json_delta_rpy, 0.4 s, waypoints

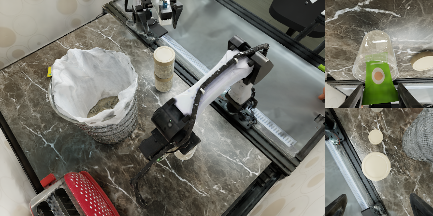R 121 -15 301, 17 32 -93, 89 -46 1, 93. L 276 285 133, -30 1 -95, -8 -100 1, 53. Camera 479 406 792, -30 -34 -89, -75 66 0

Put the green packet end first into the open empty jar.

{"right": {"position": {"x": 0.0, "y": 0.0, "z": 0.1}, "rotation": {"roll": 0.1, "pitch": 0.0, "yaw": -0.1}, "grip": 1.00}, "left": {"position": {"x": -1.5, "y": 0.9, "z": -18.4}, "rotation": {"roll": 0.5, "pitch": 4.7, "yaw": 0.5}, "grip": 0.51}}
